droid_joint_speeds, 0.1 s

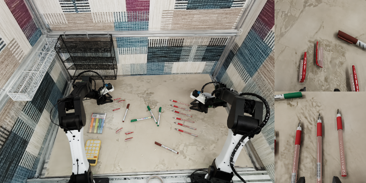R joints -17 117 80 -46 -48 -82, 414 -303 64, 28 69 -67, 92 -38 0, 32. L joints 6 133 105 -52 48 77, 490 228 65, 18 -72 -67, -97 -25 1, 32. Camera -113 56 880, 63 -1 -78, -3 -100 -1

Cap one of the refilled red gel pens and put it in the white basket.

[0.28, 0.08, -0.12, 0.53, 0.04, 0.41, 0.65, -0.18, 0.03, 0.13, -0.02, -0.39, -0.18, 0.73]
